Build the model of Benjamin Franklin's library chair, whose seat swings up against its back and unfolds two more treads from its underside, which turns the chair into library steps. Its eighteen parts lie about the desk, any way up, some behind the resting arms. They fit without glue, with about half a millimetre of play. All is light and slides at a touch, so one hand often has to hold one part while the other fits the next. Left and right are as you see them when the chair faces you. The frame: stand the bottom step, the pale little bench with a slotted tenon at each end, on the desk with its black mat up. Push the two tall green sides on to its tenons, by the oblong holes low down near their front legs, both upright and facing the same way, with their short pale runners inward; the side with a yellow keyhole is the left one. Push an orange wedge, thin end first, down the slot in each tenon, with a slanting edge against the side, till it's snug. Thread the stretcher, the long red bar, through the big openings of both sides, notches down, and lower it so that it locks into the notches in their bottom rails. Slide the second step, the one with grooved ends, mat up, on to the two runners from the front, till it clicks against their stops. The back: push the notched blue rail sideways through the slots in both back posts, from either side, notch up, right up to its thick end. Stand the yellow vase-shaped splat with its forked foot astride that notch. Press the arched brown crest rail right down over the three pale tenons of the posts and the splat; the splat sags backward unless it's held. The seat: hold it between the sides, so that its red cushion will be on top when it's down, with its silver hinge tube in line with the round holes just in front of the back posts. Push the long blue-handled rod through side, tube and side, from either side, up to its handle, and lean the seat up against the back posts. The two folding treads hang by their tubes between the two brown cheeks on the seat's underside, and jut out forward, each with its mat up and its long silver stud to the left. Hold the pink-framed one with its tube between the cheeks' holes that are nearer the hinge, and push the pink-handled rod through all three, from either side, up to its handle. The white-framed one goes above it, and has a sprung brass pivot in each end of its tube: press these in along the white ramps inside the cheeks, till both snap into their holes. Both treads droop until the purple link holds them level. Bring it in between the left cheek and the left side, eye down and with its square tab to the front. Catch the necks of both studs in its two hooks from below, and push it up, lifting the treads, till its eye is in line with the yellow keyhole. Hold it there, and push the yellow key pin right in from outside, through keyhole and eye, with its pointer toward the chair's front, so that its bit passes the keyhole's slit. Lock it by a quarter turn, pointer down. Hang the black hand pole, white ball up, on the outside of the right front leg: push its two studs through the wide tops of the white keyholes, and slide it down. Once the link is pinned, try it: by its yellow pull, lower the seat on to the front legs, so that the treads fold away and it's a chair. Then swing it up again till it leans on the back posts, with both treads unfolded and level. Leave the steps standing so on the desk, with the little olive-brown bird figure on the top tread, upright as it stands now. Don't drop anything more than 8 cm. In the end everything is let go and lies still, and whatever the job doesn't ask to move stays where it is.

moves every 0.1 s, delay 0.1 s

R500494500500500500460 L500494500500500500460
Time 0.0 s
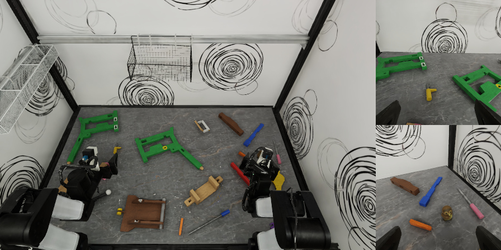C550 R579698371534525591593503464093 L419694372512514598599491489094

R500487500500500500460 L500489500500500500460
R499474502500500500460 L500477501500500500460
R499465505500499500460 L500469503501500500460
R494466516493497501460 L501469513495500500460
R488476523485495501474 L503478521488500500473
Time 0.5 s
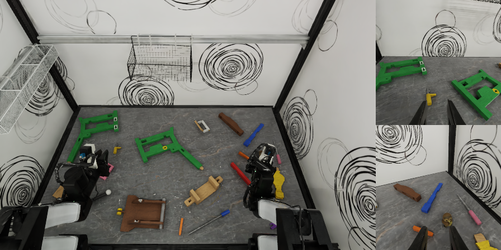C550 R579689372534522591593504464018 L419686373512512599599492489018

R481486526477492502491 L505488527480500499490
R475494522472490502500 L506496526474499499500
R472497513469489503500 L506499520471498500500
R471499506467489503500 L506500514469498500500
R472496494467489503500 L505502505468497501500
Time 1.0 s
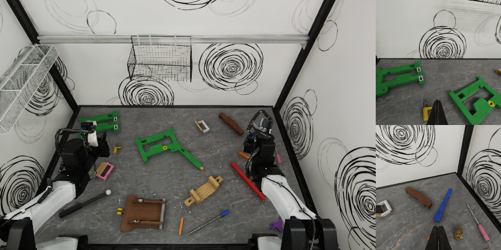C550 R573674384525539588596500473000 L422673384513528595599490489000

R472493486467489503500 L504501497467497502500
R473490474467490503500 L503497487468497503500
R473488467467490502500 L501494480468497504500
R476489458468491502500 L500491471468497504500
R479489452468491502500 L499490464468497505500
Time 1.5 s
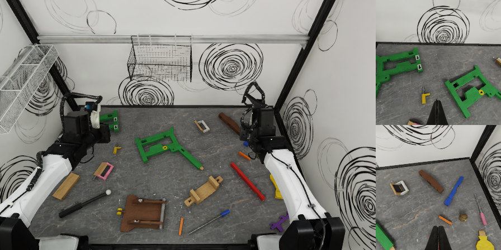C550 R563662382513565575599496486000 L425665386511556582599489494000

R483492449471493502500 L497490457469497505500
R485493449473493502500 L496491452470497506500
R489497453477495502500 L494494453474497506500
R492499461480496501500 L493497457477497505500
R494501469484497501500 L493499463481497505500
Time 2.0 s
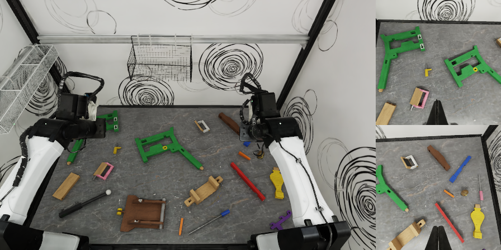C550 R557653368506582557600496495000 L425656375507577563600493498000

R494501476488498501500 L493499470485498504500
R495501481491498501500 L495498475488498503500
R496499486493498501500 L495498480491498503500
R496498489495499501500 L496496484493498503500
R496498492496499501500 L497497488494499502500
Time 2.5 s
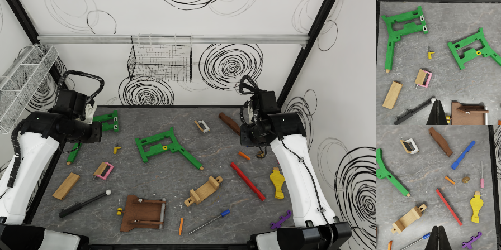C550 R556652362504588547600496498000 L424654366504586551600496499000

R497499494497499501500 L496496489495499502500
R497499496 L496496489495499502500
R497499497 L497495489496499502500
R498499498 L497495492497499502500
R498499498 L497497495498499502500
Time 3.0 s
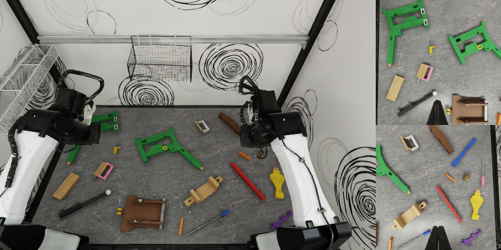C550 R556652360504589546600496499000 L424653362503588547600497499000

R498499498 L497498497
R498499498 L498499498
R498499498 L498498498
R498499498 L498498499
R498499498 L498498499
R498499499 L498498499
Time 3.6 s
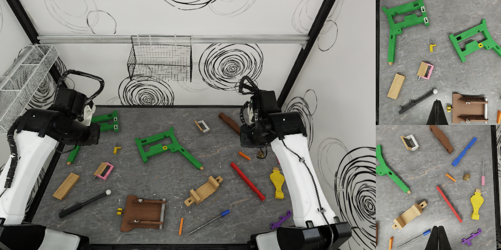C550 R556652360504589545600496499000 L424653362502589546600498499000

R498499500 L498498499
L498498499
L498498499
L499499499
hold
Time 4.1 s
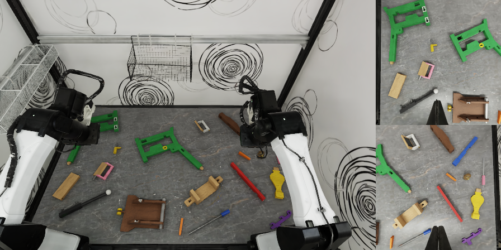C550 R555652360503589545600497499000 L423653361501589546600499500000

hold
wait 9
L506504509498504501540
L512509517497509502540
L523520530494518504540
L531529537493525505533
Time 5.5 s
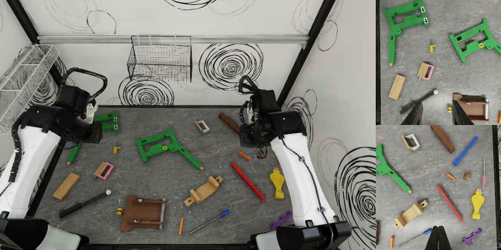C550 R555652360503589545600497499000 L425654364501590544600500497042

L541537545493532505526
L547543548493537504510
L552548547494539503500
L554552544494540502500
L554556537494540501500
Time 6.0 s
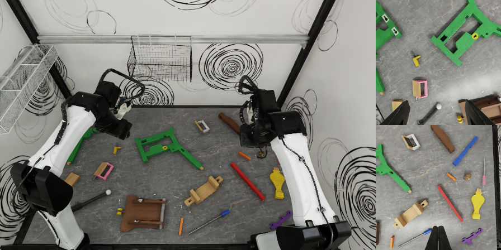C550 R555652360503589545600497499000 L440672382507596529592506460071

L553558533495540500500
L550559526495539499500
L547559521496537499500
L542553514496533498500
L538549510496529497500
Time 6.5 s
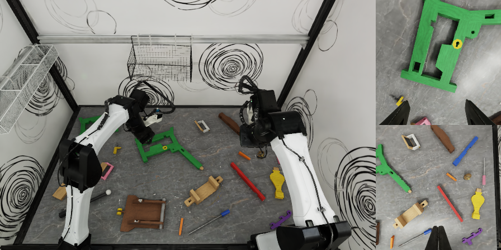C550 R555652360503589545600497499000 L459697393512598514565503424071

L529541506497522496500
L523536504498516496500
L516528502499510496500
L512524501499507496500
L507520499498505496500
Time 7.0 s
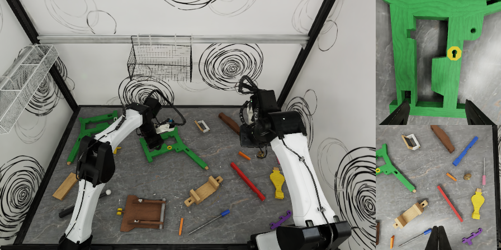C550 R555652360503589545600497499000 L468711396515598510548501412071

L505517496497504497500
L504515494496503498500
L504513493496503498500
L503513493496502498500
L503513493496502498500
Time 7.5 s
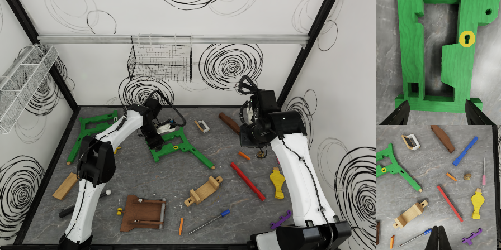C550 R555652360503589545600497499000 L468712397516598511547502412071

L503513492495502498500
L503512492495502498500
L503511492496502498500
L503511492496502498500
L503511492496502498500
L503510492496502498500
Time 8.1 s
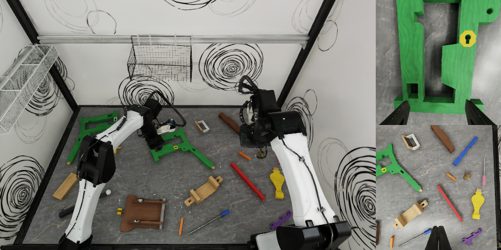C550 R555652360503589545600497499000 L468713397516598511547502412071

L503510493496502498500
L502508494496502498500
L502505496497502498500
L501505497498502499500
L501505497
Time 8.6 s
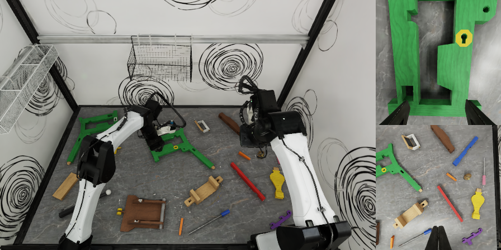C550 R555652360503589545600497499000 L469714396518598509546500411071

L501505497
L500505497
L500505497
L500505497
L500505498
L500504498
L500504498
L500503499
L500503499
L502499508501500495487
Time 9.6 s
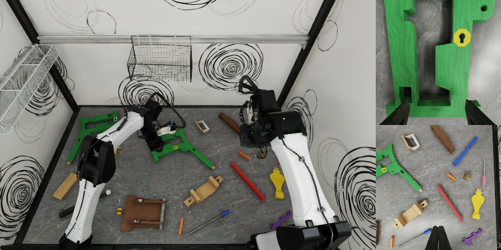C550 R555652360503589545600497499000 L469715396518598508545499411071

L504495518503499490487
L506490527506500486492
L504485534507499484500
L503483534508499485500
L503484528507500488500
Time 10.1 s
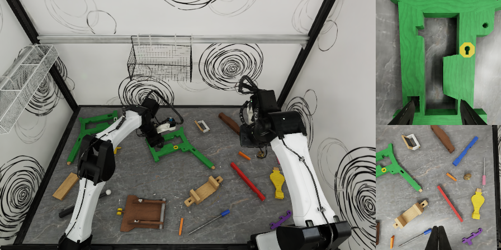C550 R555652360503589545600497499000 L471714401529595511545497411058

L506491520506501490500
L508496517505501492500
L507499516504501493500
L505501516504500494500
L503498514504500495500
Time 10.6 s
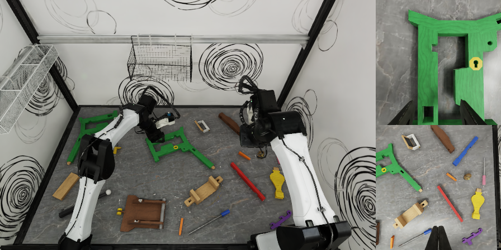C550 R555652360503589545600497499000 L473713407537592515544497410058

L502497512504500496500
L502498511503500497500
L502502510502499498500
L502502509
L501499508502499498500
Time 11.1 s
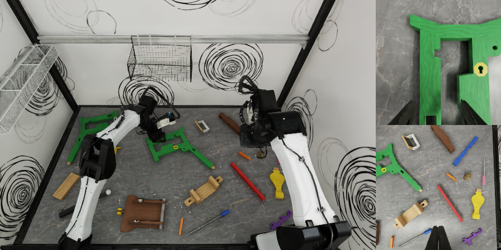C550 R555652360503589545600497499000 L474715408539591516544497410058

L501495508503499498500
L501493509503499498500
L501493508503499498500
L501493507503499498500
L501493507503499498500
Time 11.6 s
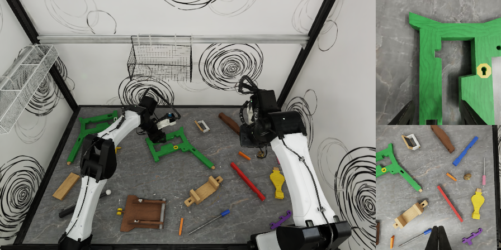C550 R555652360503589545600497499000 L474716409539591516544497410058

L500493506
L500494505
L500494505
L500494504
L499494504
L499494504
L500494504
L500494504
L499494504
L500494504
L499494504
L500494504
L500494504
L500494504
L499494504
L499494504
L500494504
L500494504
L499494504
L499494504
L499495503
L499494504
L499494503
L499495503
